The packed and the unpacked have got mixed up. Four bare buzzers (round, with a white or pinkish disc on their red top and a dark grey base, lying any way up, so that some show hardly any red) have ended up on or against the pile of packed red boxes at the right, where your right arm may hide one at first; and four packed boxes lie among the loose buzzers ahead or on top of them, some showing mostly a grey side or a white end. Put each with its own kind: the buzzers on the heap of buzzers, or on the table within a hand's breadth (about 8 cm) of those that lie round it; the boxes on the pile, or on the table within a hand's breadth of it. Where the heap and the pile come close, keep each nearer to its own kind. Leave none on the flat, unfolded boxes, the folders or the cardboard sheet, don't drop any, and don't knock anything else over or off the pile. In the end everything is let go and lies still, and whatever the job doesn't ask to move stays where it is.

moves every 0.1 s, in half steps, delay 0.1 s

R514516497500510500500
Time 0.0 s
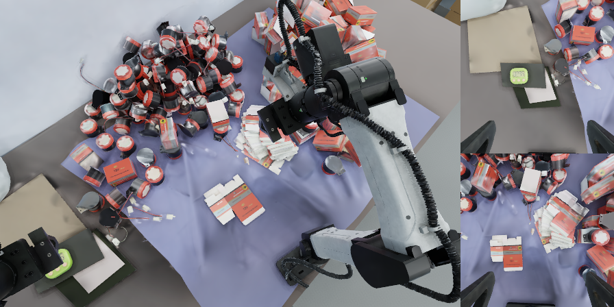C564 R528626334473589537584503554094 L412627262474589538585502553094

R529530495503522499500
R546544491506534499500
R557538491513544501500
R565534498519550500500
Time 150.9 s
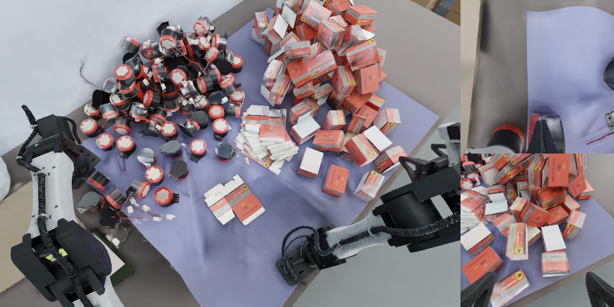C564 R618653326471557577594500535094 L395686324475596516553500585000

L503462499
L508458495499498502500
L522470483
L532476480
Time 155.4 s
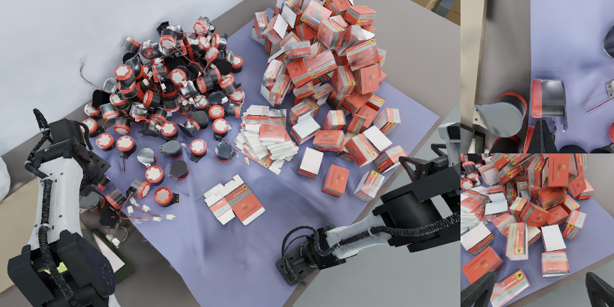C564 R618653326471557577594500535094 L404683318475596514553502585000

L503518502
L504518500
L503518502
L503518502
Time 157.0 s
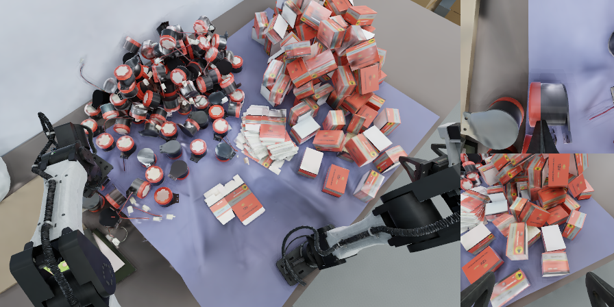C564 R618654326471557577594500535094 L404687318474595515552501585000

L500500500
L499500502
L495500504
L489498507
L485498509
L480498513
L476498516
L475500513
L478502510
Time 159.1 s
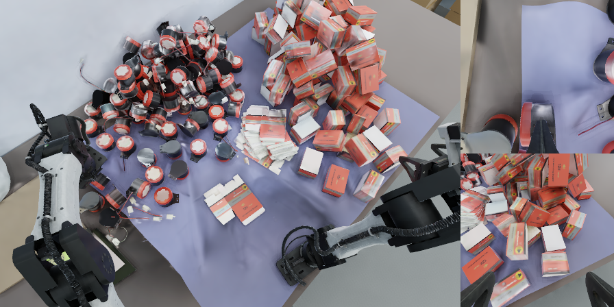C564 R618654326471557577594500535094 L399685324473595518552499585000

L491500492496502495500
L496494495
L501490498
L506486499
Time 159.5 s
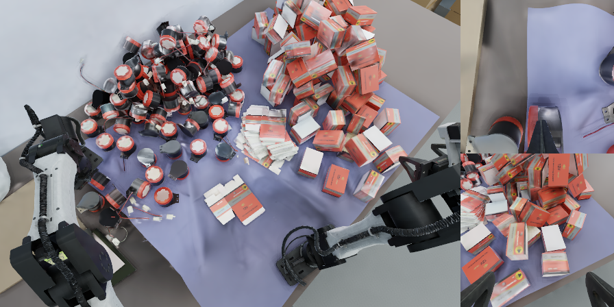C564 R618654326471557577594500535094 L397685323474595516552500585000

L504482500
L503474502
L504468500
L511466493
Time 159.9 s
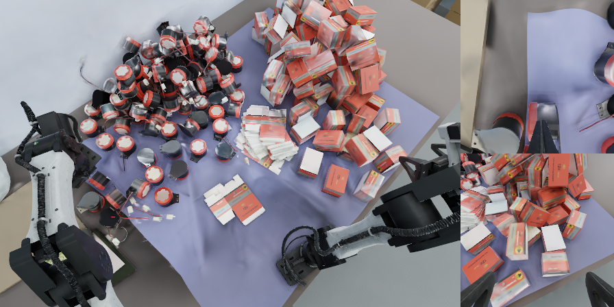C564 R618654326471557577594500535094 L397681324474595517552499585000

L520468487
L519478488
L516478493
L510476499
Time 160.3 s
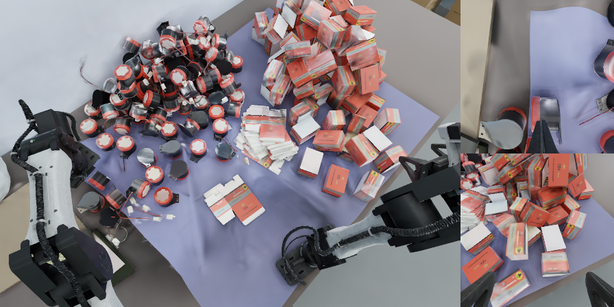C564 R618654326471557577594500535094 L398680322475596514552501585000

L509474501
L510474504
L510474504
L507474504
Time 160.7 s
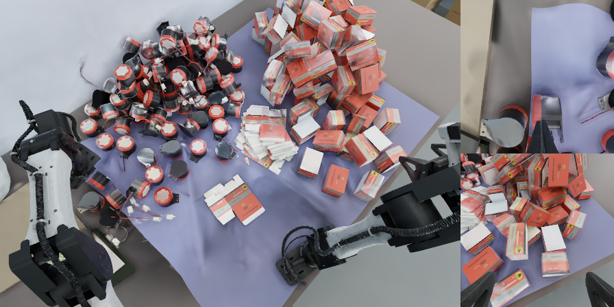C564 R618654326471557577594500535094 L398680322475596513552502585000

L505474503
L503474502
L502476504
L502480504
L502492504
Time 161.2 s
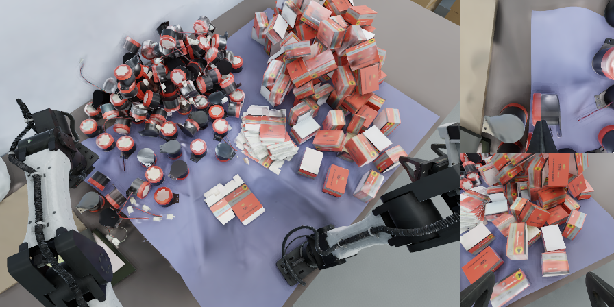C564 R618654326471557577594500535094 L398677322475596515552500585000

L503500502
L503504502
L502504501
L500504500
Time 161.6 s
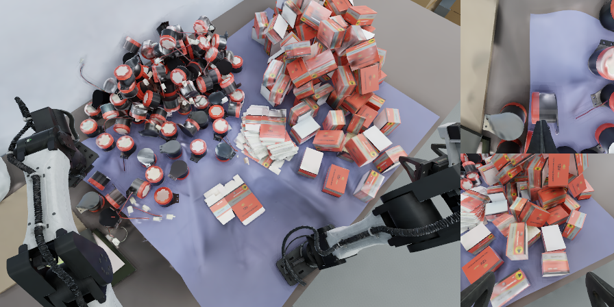C564 R618654326471557577594500535094 L398676322475595516553500585000

L500504500
L500504500
L500504500
L500504500
L500504500
L500504500
L500504500
L500504500
hold
L500504500500500500540
L500504500500500500540
L500504500498500499539
L499504497498500499515
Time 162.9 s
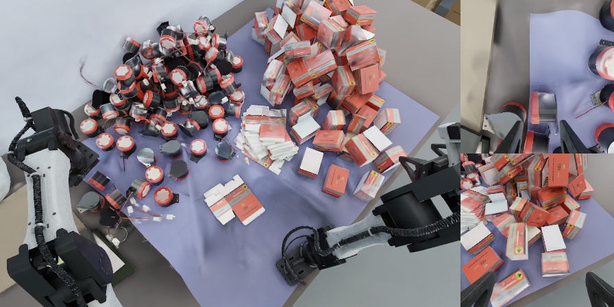C564 R618654326471557577594500535094 L398676322475595516552500585042

L499504497498500499507
hold
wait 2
L500520504496500495500
L499538509494500491500
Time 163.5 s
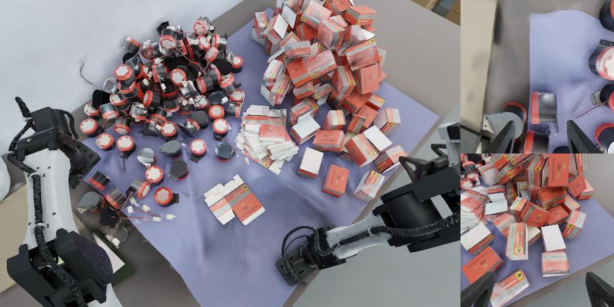C564 R618654326471557577594500535094 L398676322475595516552500585053

L500556512491498487500
L502580508486498484500
L503588499485498486500
L501580494489498491500
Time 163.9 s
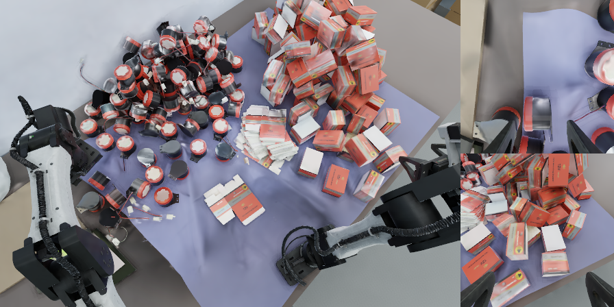C564 R618654326471557577594500535094 L398680325478596515552499585053

L500566493493498496500
L498564492495498497500
L494548501
L492534505
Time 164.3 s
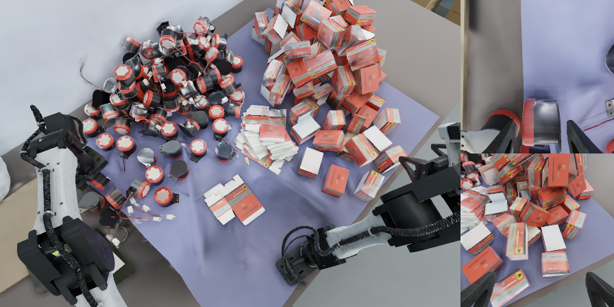C564 R618654326471557577594500535094 L400688323481598510552501585053

L491526506503498499495
L492526502500498500495
L493524500498498499493
L494524501498498499493
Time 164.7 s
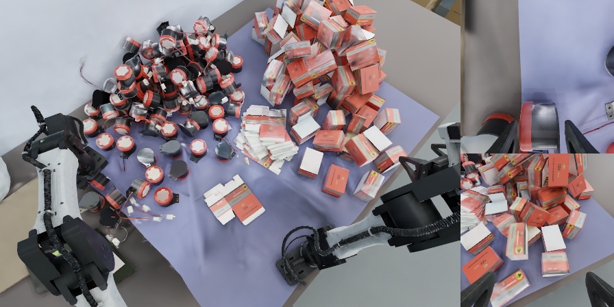C564 R618654326471557577594500535094 L399688324481598511552500585048

L496524500498498499493
L498524499498500499493
L499522497497500498493
L500514500498500499493
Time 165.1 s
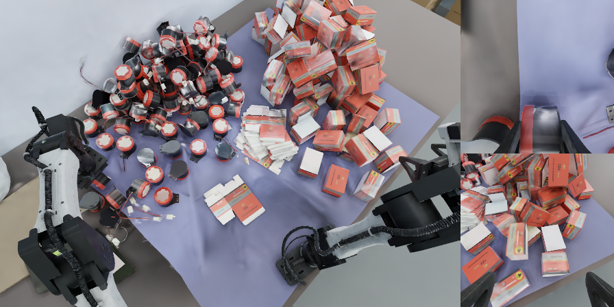C564 R618654326471557577594500535094 L399690324481597511552500585039

L500512500498500499495
L500512500498500499495
L497504501498500499506
L493496503
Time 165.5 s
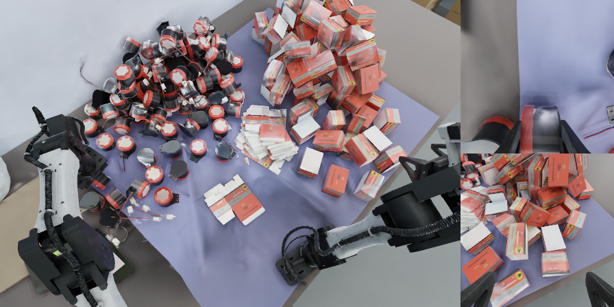C564 R618654326471557577594500535094 L399690324481598511552500585038

L486494508498492499500
L482494506497486498500
L485494498497484498500
L486498489495484497500
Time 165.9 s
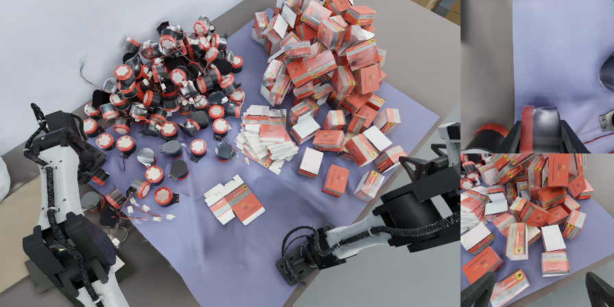C564 R618654326471557577594500535094 L398690328480597512550499587038

L485502486495484497500
L487500487494488499500
L488506485494492499500
L489512484494494499500
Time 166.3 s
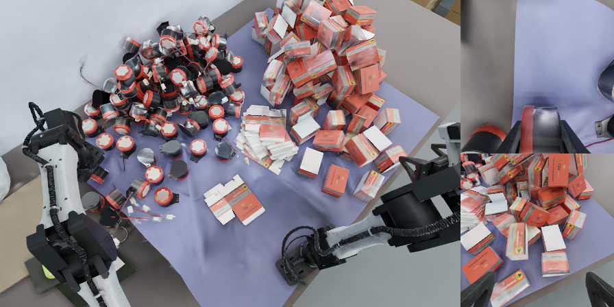C564 R618654326471557577594500535094 L397690328480597512545498589038

L491512485494496499500
L491512485494496499500
L491512485494496499500
L491512485494496499500
L491512485494496499500
L491512485494496499500
L491512485494496499500
L491512485494496499500
L491512485494496499500
L491508485494496499500
L491504485494496499500
L491500485496496500500
L491498485496496500500
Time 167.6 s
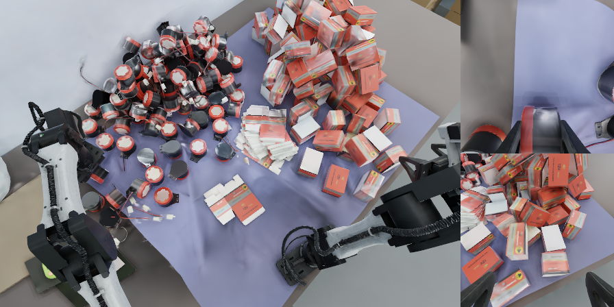C564 R618654326471557577594500535094 L396690329481597511545499589038

L491498485496496500500
L491498485496496500500
L491498485496496500500
L491498485496496500500
L491498485496496500516
L490498486496496500516
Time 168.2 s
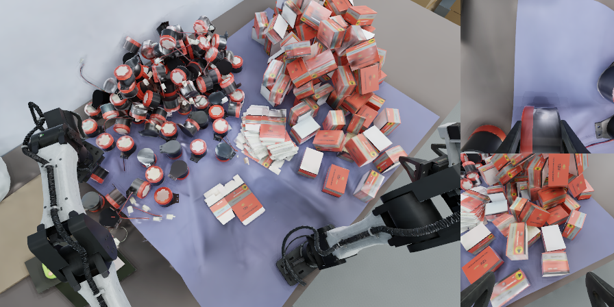C564 R618654326471557577594500535094 L396690328481597511545499589041

L492494490497496501510
L498478496
L501470503
L502472504
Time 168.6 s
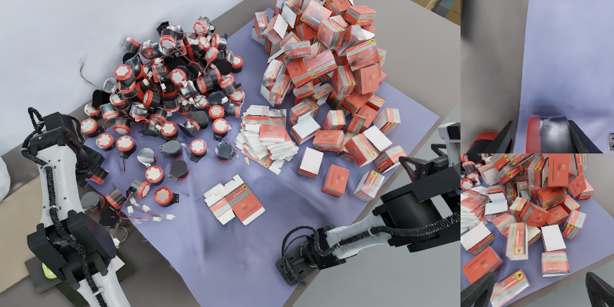C564 R618654326471557577594500535094 L395693326482598508543501591053

L506454501506502506500
L507436500506502509500
L509412494509502513500
L512392489509502515500
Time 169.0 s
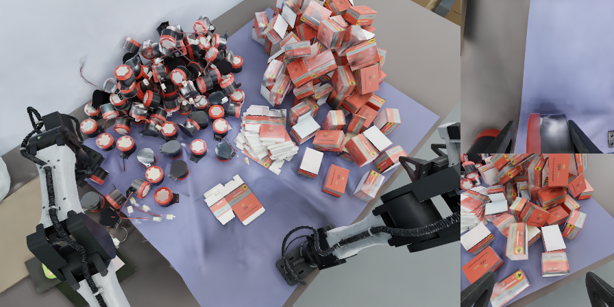C564 R618654326471557577594500535094 L395691326481598508542501591053

L518386478509504515510
L524392470506508513510
L528406459503510511517
L527416453504514509512
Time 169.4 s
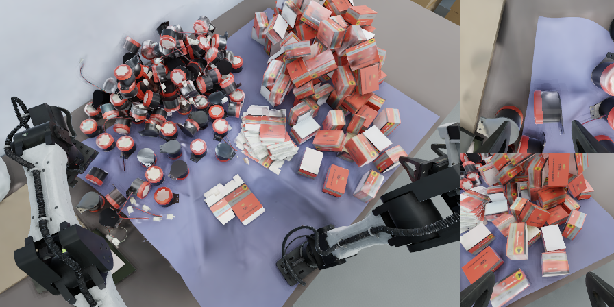C564 R618654326471557577594500535094 L396676323476596512543499590065

L528422447502516508517
L526418450504518509512
L521422459505518510514
L519430462505516510508
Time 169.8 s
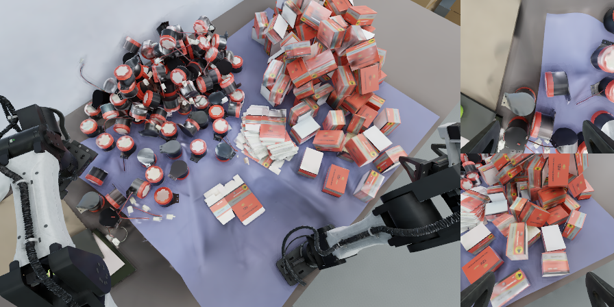C564 R618654326471557577594500535094 L400665315474596514546499589087

L513456472502512508500
L508476484500510504500
L505490492498508503500
L504494493498508503500
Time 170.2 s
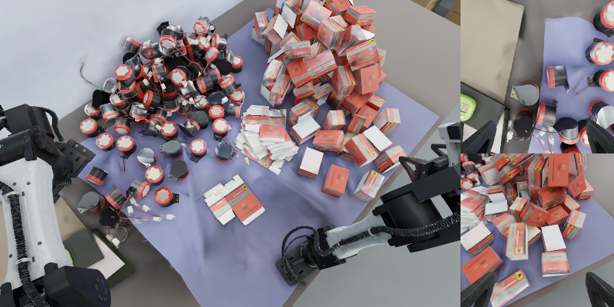C564 R618654326471557577594500535094 L401658312473595517549499587093

L505494496500506504500
L503494495500506504500
L503492495
L503488499
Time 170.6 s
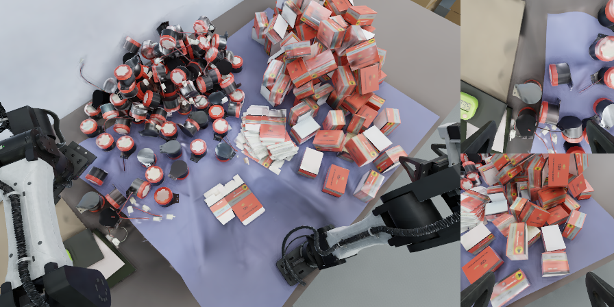C564 R618654326471557577594500535094 L402660310473595515551501586093

L501486503
L501490506
L501498506
L501502506
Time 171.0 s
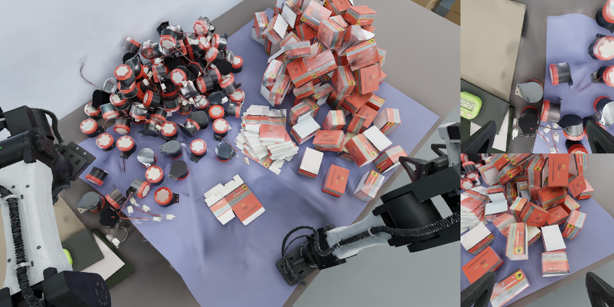C564 R618654326471557577594500535094 L402657310472595516552501585093

L500504504
L499502506
L499500506
L499500506
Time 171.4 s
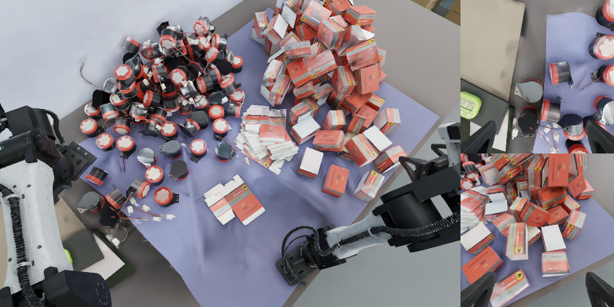C564 R618654326471557577594500535094 L402658310472595516552501585093

L500500504
hold
hold
hold
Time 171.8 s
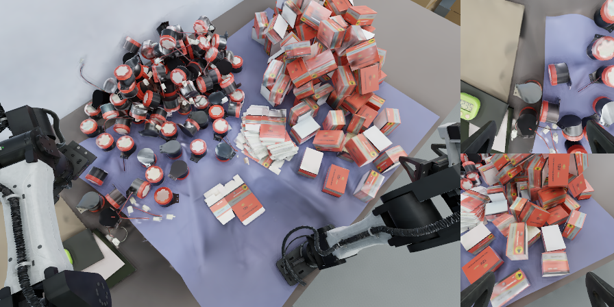C564 R618654326471557577594500535094 L402658310472594517552501585093

hold
hold
hold
hold
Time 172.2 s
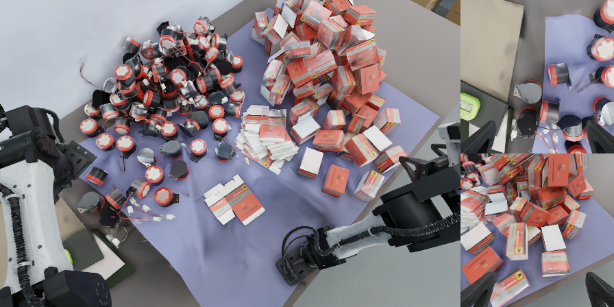C564 R618654326471557577594500535094 L402658311472594517552500585093

hold
hold
hold
hold
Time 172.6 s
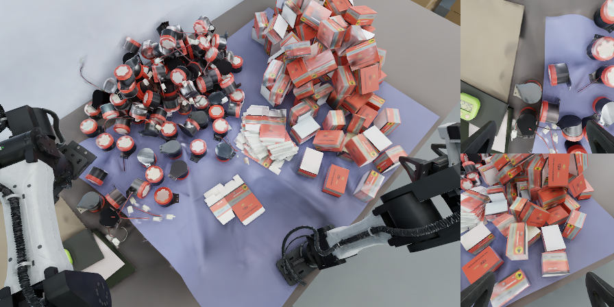C564 R618654326471557577594500535094 L402658311472594517552500585093

hold
hold
hold
hold
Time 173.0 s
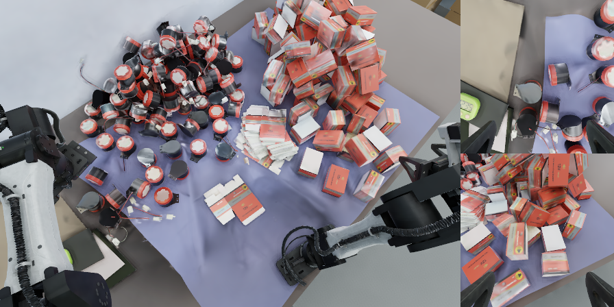C564 R618654326471557577594500535094 L402658311472594517552500585093

done
